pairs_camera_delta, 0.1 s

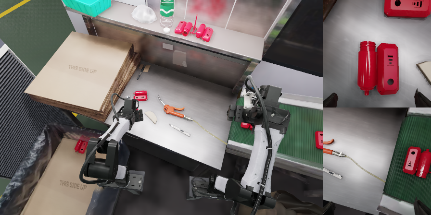R 337 29 737, 5 0 100, 99 11 -4, 91. L -178 46 1003, -9 -5 99, 99 -12 8, 91. Camera 962, 2 -51 -86

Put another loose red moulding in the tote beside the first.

R: position x=+0 y=+0 z=+0 rotation rx=+0.0 ry=+0.0 rz=-0.1 grip=+1 | L: position x=+1 y=-12 z=+4 rotation rx=+0.7 ry=+0.0 rz=+0.2 grip=+1
